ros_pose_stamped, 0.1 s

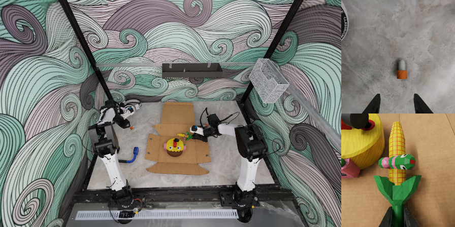R 377 -97 33, 10 73 -67, 99 -9 6, 14. L 466 384 72, 28 -24 -93, -64 -76 0, 42. Camera -128 62 890, 65 0 -76, -1 -100 -1
right_pose: {position: {x: 0.3775, y: -0.0974, z: 0.0327}, orientation: {x: -0.666, y: -0.627, z: -0.316, w: 0.252}}
right_gripper: {position: 0.0137}
left_pose: {position: {x: 0.4660, y: 0.3845, z: 0.0716}, orientation: {x: 0.923, y: -0.337, z: 0.175, w: 0.065}}
left_gripper: {position: 0.0422}

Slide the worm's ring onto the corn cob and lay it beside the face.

right_pose: {position: {x: 0.3640, y: -0.0942, z: 0.0184}, orientation: {x: -0.673, y: -0.622, z: -0.301, w: 0.266}}
right_gripper: {position: 0.0000}
left_pose: {position: {x: 0.4603, y: 0.3816, z: 0.0698}, orientation: {x: 0.925, y: -0.335, z: 0.164, w: 0.074}}
left_gripper: {position: 0.0423}
